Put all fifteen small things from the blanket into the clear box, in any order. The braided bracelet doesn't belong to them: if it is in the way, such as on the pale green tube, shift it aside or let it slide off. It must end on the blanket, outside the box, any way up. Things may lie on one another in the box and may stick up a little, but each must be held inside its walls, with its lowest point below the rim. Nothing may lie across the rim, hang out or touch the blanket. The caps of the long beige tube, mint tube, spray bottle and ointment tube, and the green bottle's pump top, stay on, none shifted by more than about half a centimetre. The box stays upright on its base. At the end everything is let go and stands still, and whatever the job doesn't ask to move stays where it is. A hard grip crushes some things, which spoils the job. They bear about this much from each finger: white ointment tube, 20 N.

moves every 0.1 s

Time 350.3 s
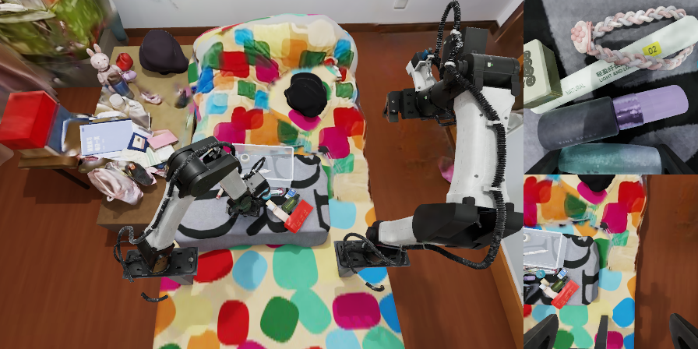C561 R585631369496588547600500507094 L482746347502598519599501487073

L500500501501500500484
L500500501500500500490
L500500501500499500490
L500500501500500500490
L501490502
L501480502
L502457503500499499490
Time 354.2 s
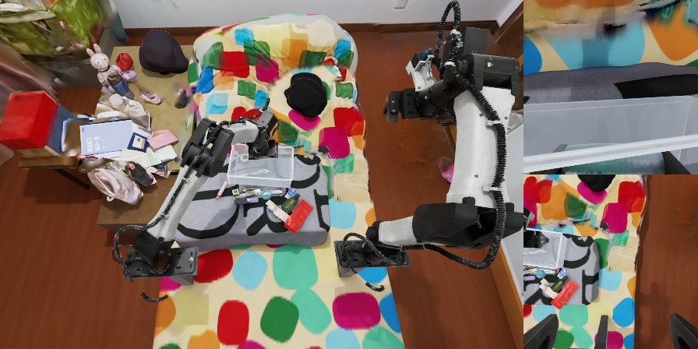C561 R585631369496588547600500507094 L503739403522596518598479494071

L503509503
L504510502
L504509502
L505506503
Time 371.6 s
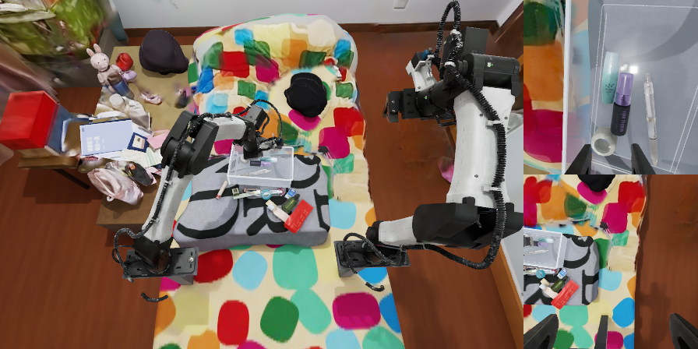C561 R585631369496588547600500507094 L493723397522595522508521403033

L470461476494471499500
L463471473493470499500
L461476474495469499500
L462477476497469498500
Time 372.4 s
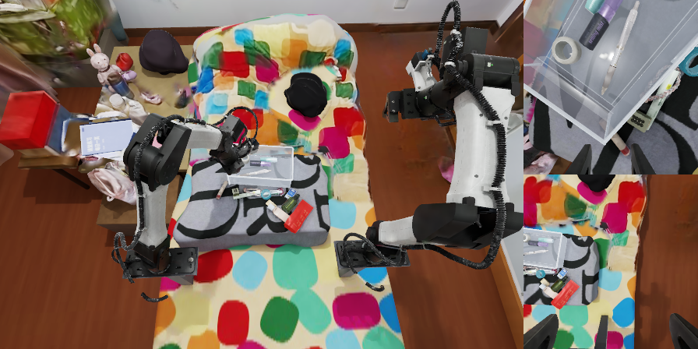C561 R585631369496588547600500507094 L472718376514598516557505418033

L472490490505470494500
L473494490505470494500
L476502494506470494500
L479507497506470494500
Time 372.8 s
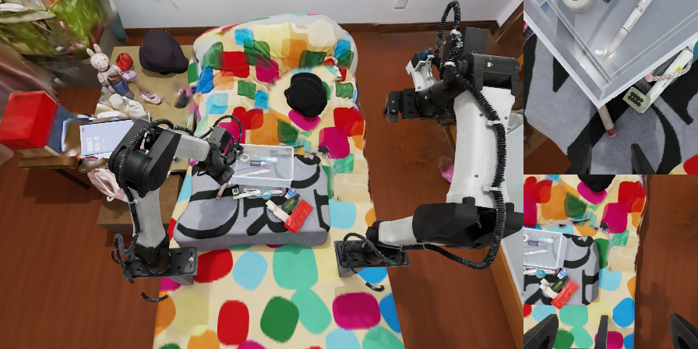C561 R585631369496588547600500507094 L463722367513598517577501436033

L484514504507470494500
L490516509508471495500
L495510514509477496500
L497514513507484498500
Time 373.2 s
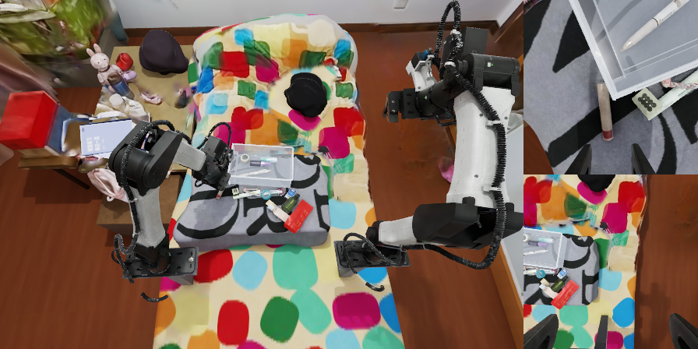C561 R585631369496588547600500507094 L460728367513597523589498455033

L498516510505490499500
L498517509504493500500
L498515507503494501500
L498511507503495501500
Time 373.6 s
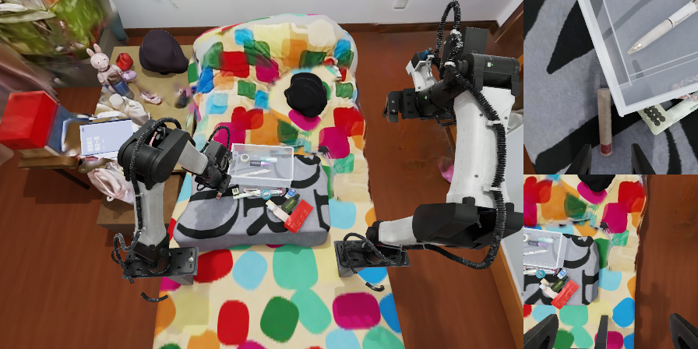C561 R585631369496588547600500507094 L460734367513596524592497460033

L498509507503496501500
L498508506503496501500
L498509504503497502500
L498509503502497502500
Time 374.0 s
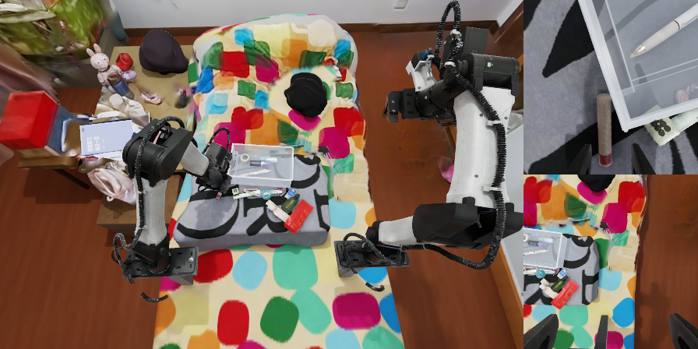C561 R585631369496588547600500507094 L460736368514596525592497461033

L498508503502497502500
L498505503502497502500
L498502504502497502500
L497500503502497502500
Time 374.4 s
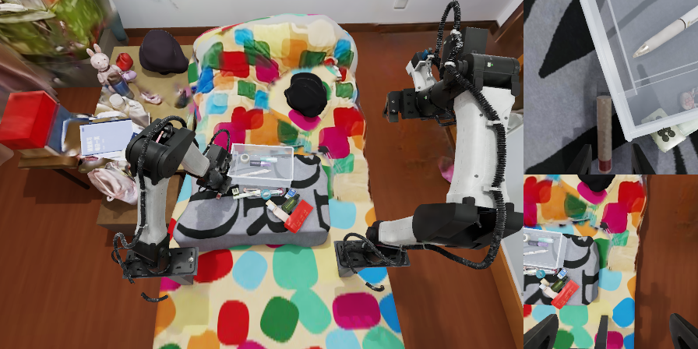C561 R585631369496588547600500507094 L460738368514596526592497462033

L497501503502498502500
L497501502502498502500
L497501502501498503500
L497501501501498502500
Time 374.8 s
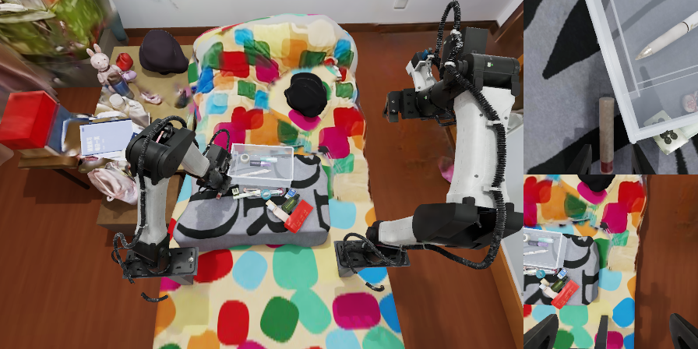C561 R585631369496588547600500507094 L460738369512595527593498463033

L498500501
hold
hold
hold
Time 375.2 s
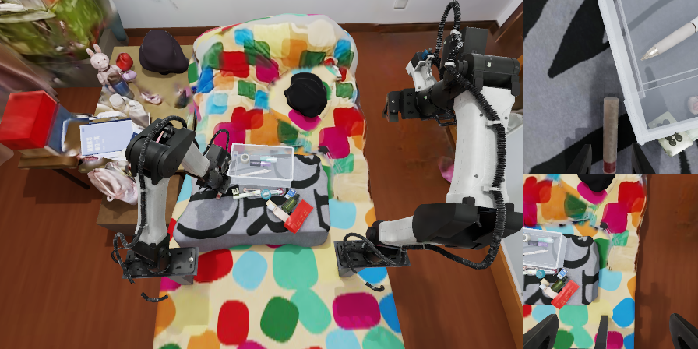C561 R585631369496588547600500507094 L459738369511595528593500464033

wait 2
L500506500
L500511499
L500515499499501500500
L500513499
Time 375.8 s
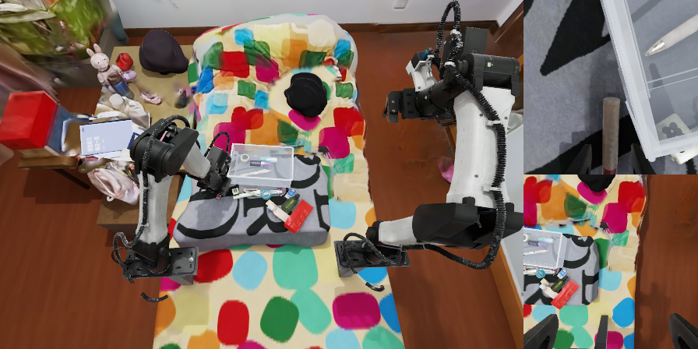C561 R585631369496588547600500507094 L459742368510596526593500465033

L501510501
L502507504502502499500
L502505504
L502505503
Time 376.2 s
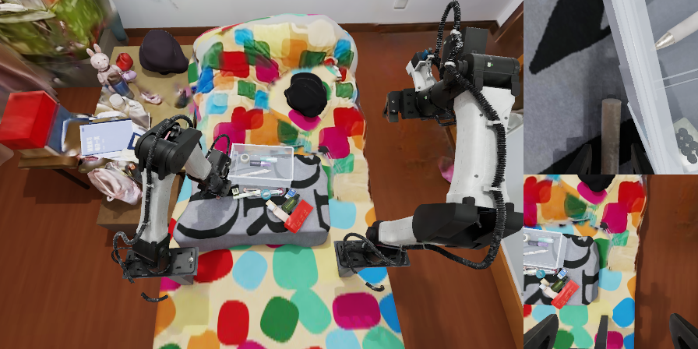C561 R585631369496588547600500507094 L459744368511596527593500465033

L502506502
L502505501
L501503501
L501501502
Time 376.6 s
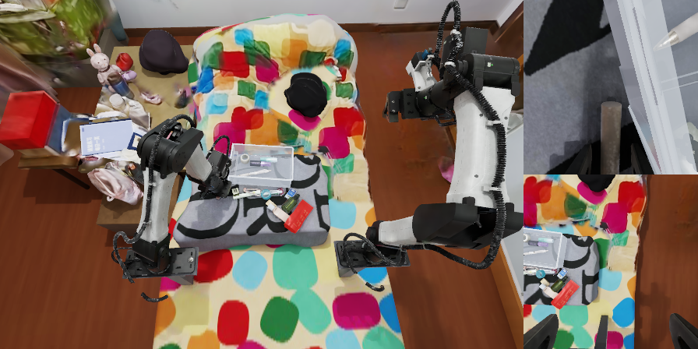C561 R585631369496588547600500507094 L459746368511596527593500465033

L501500502
hold
hold
hold
hold
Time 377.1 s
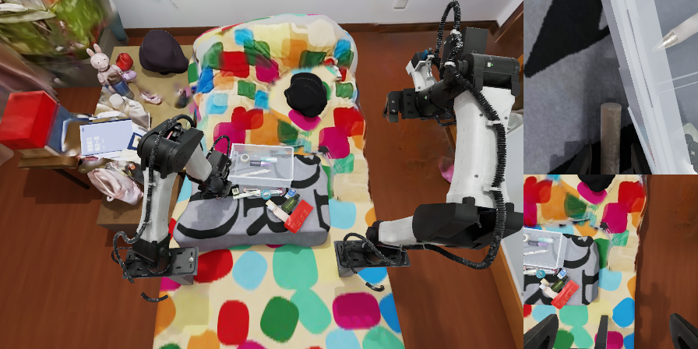C561 R585631369496588547600500507094 L459746368511596528593500464033

hold
L502500501
L502499501
hold
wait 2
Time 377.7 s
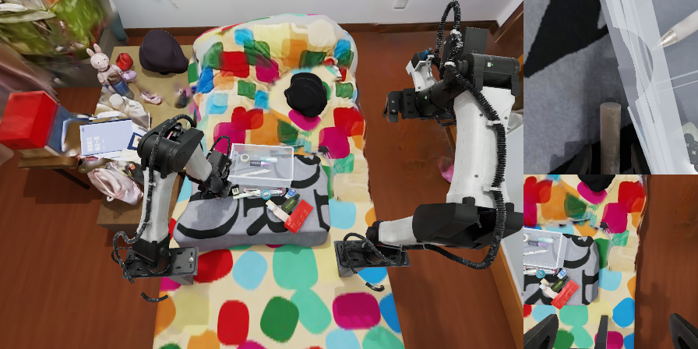C561 R585631369496588547600500507094 L459746368511596527593500463033

L501499501500500500474
L501499501500500500474
L500499501500500500488
L500500501500500500493
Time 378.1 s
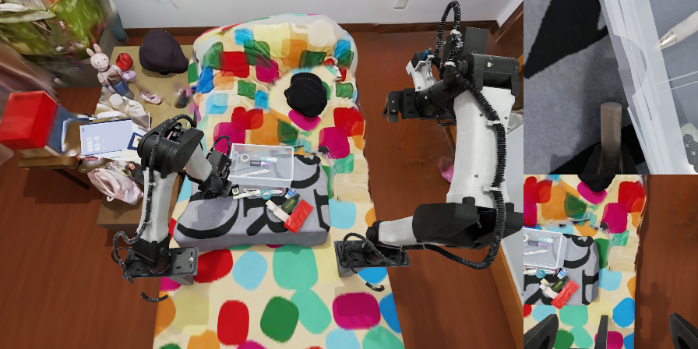C561 R585631369496588547600500507094 L459746368511595528593500463014

L500500501500500500493
L501500500500500500493
L500500500
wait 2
L497490497
L495480496
L496458495
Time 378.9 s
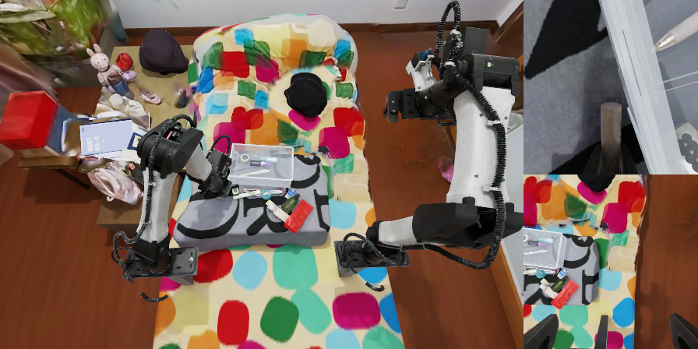C561 R585631369496588547600500507094 L459744368511596527593500463014

L497438496
L498430497500504500490
L497435494498508501490
L501452493494515503490
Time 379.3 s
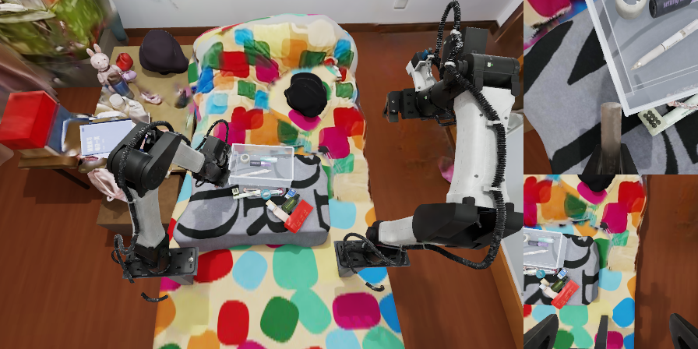C561 R585631369496588547600500507094 L460724371513594531591501459014

L507463497492520503490
L515472504492524503490
L520477507493526502490
L525486509493527502490
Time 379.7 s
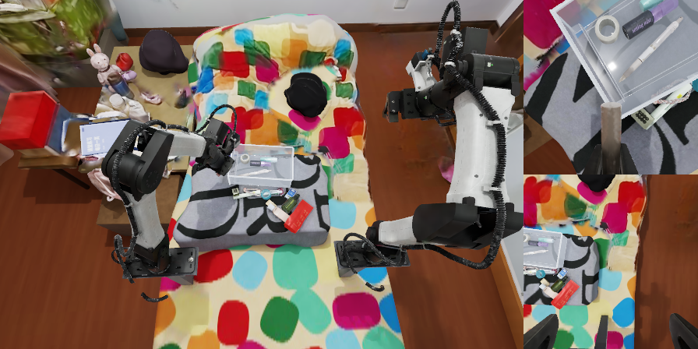C561 R585631369496588547600500507094 L465714377517595527580503441014

L527497507492528503490
L527507503491529504490
L529508502491530504490
L529509504492529503490
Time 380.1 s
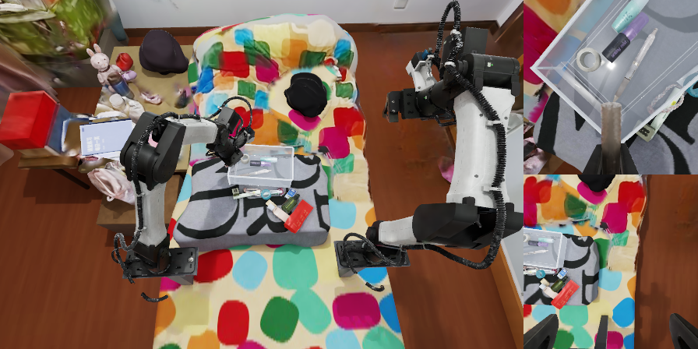C561 R585631369496588547600500507094 L474714384519596519562503422014

L529510507493529503490
L526517504493529503490
L523524501493529503490
L516533495492528504490
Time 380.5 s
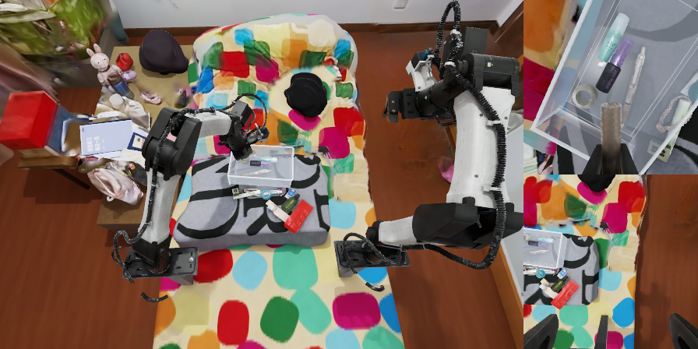C561 R585631369496588547600500507094 L483719391521597514539504408014

L510539491493527504490
L505540488493520502490
L503535487494513501490
L504528490496507499490
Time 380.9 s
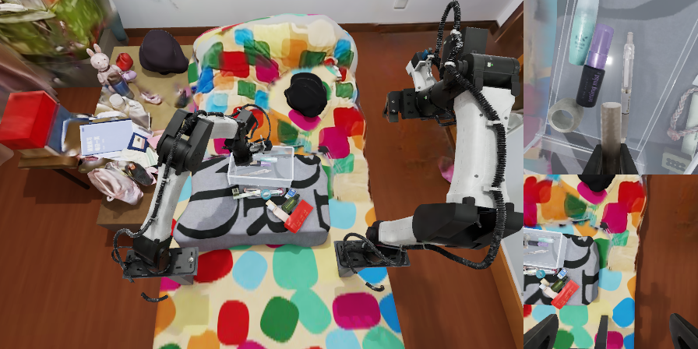C561 R585631369496588547600500507094 L483732389518598504523500403014

L505521494498504498490
L506517497499503497490
L506516497499502497490
L505516495498502498490
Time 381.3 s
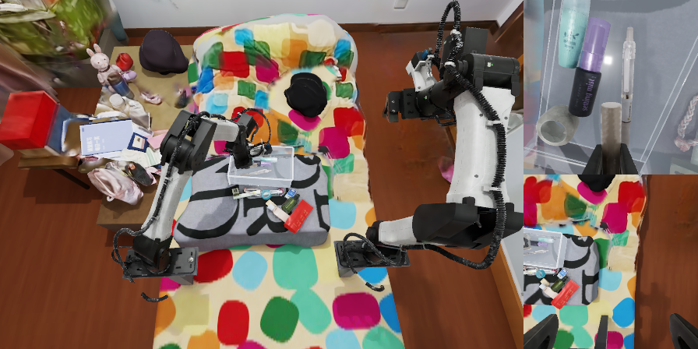C561 R585631369496588547600500507094 L483736389518598505521501402014

L505513494498501498490
L504512495498501498490
L503511496498501498490
L502513495498501498490
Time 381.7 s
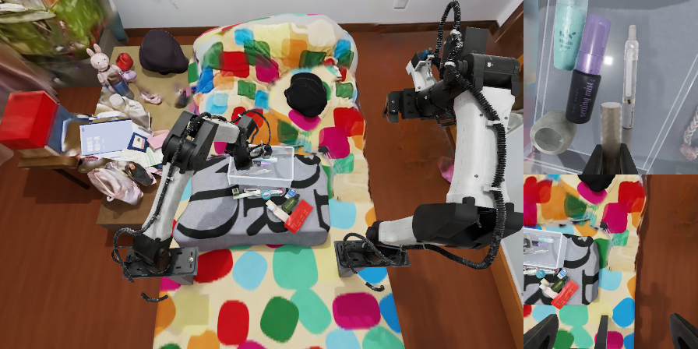C561 R585631369496588547600500507094 L483739389518598505521501402014

L501513495497501498490
L501509496498501498490
L502507495498501498490
L503504496498501498490
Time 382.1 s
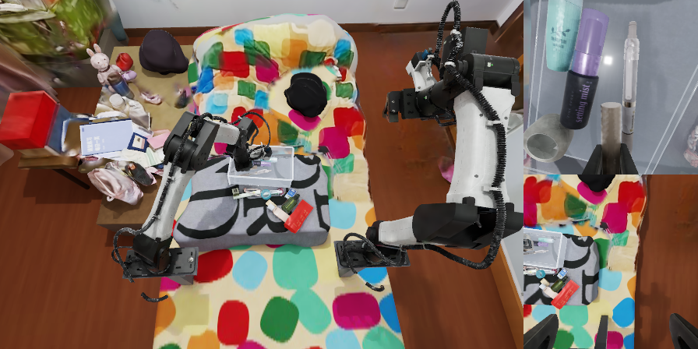C561 R585631369496588547600500507094 L483740389518598505520501402014

L502504495498501498490
L502504495497501498490
L502504494497501498490
L502504495498501498490
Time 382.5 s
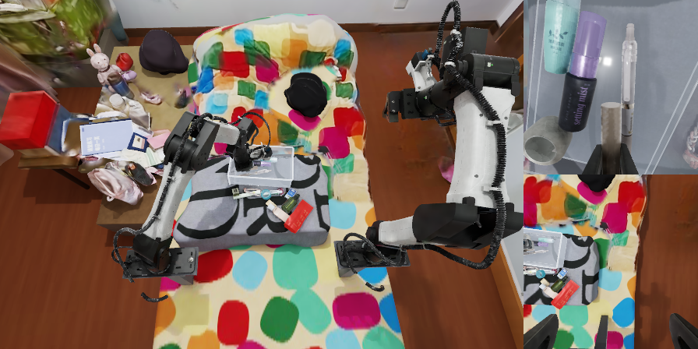C561 R585631369496588547600500507094 L483741389519598504520500402014

L501503496
L501502497
L500502497
L499502497
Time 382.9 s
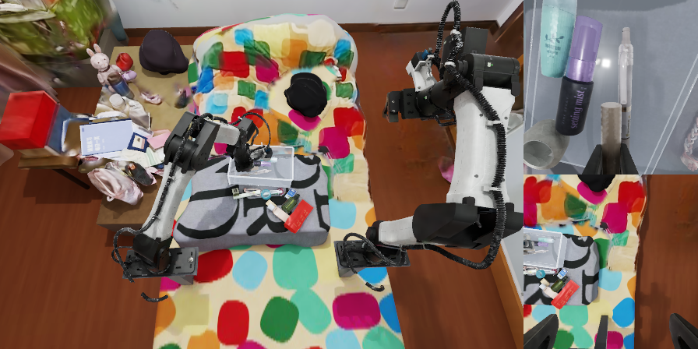C561 R585631369496588547600500507094 L484741389520598503519499402014

L498502498
L498502497
L499502498
L499501498
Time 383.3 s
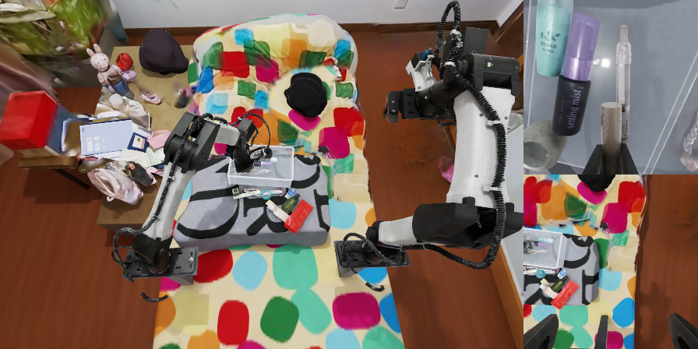C561 R585631369496588547600500507094 L484741388520598503519499402014

hold
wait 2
L500499500500500500514
L500499500500500500509
L500489502500500500507
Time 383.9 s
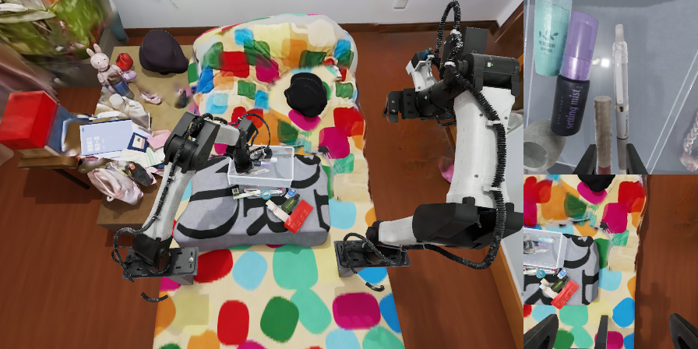C561 R585631369496588547600500507094 L484741388520598503519499402024

L502480503
L501468503500493500500
L502456504500487500500
L502447504501480500500
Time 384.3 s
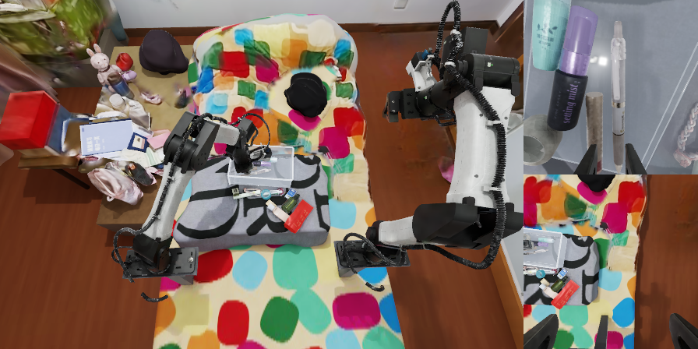C561 R585631369496588547600500507094 L483740387519598502524497403023

L501440505503475500500
L499441502503472500500
L496446496502471501500
L493453490501470502500
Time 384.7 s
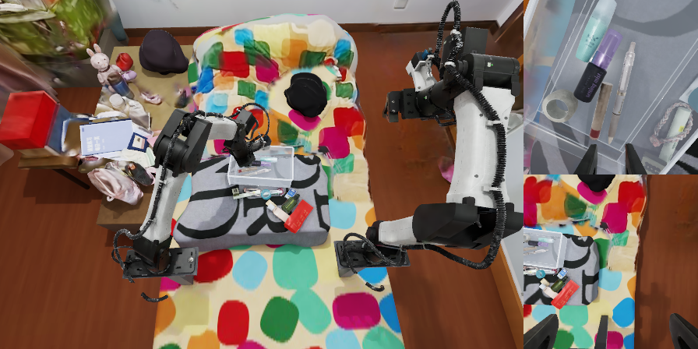C561 R585631369496588547600500507094 L484727387520598507546497411023

L491456486501469502500
L490460483502469502500
L489462482503469502500
L489467482503469502500
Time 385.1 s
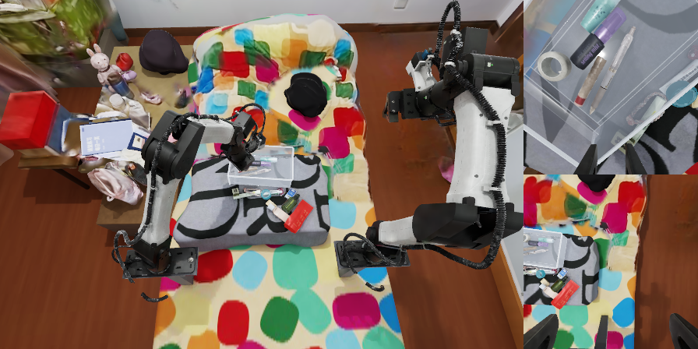C561 R585631369496588547600500507094 L481721379516598508568495427023

L489472483505468502500
L489478483505468502500
L489482483506468501500
L491487488508468500500
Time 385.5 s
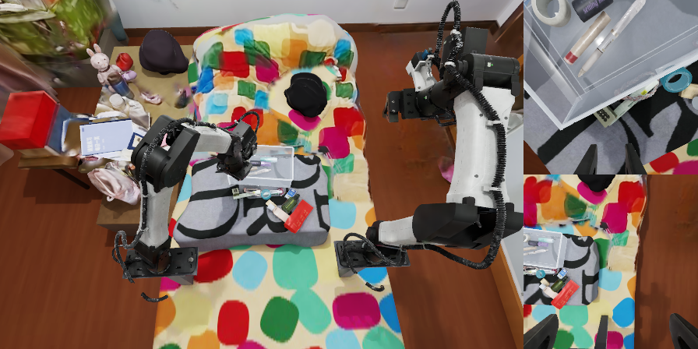C561 R585631369496588547600500507094 L477720368509599508585496447023

L492490492509468500500
L495496497510468500500
L497500500511468500500
L498504504511468499500
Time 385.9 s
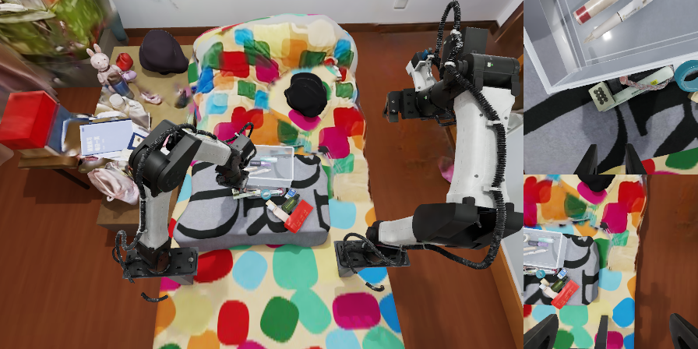C561 R585631369496588547600500507094 L474725360504599510596499472023

L498507507511468499500
L499509511510469500500
L499512511509472501500
L498514509507476502500
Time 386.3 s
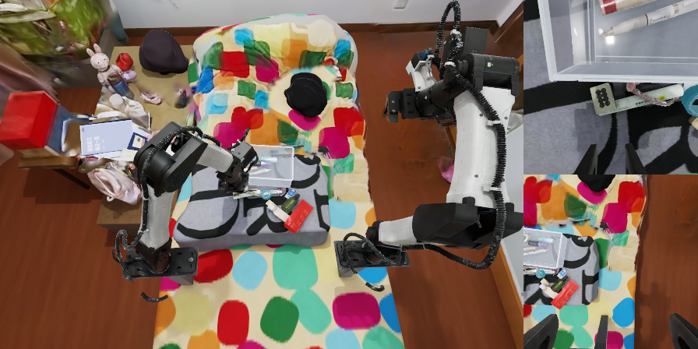C561 R585631369496588547600500507094 L475730360501599514600499497023

L497508508506483502500
L496505509506485502500
L496504510506487502500
L495506509505488503500
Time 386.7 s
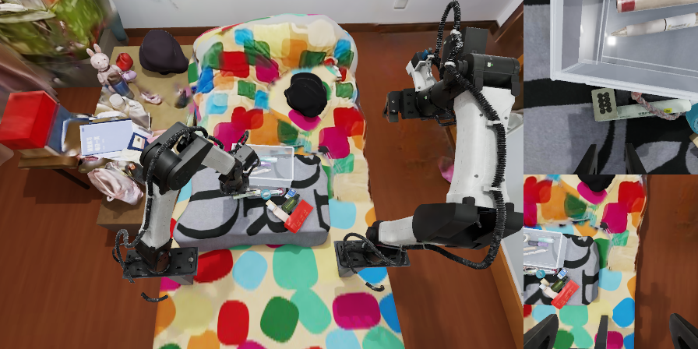C561 R585631369496588547600500507094 L474733360500599515600499509023

L495507508505488503500
L495506508505489503500
L496505510506489502500
L497503510506491503500
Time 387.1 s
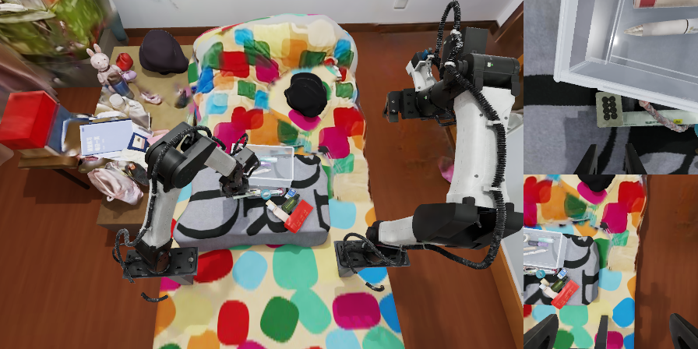C561 R585631369496588547600500507094 L474736360498599515598499518023

L497500509505493503500
L497498508505495503500
L498496509505496503500
L498496509505497503500
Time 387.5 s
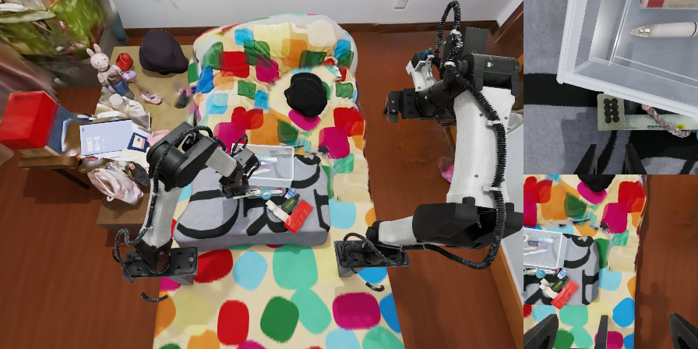C561 R585631369496588547600500507094 L473737360497599515598500521023

L498496509505497503500
L499496508504498502500
L500496507503499501500
L501497506
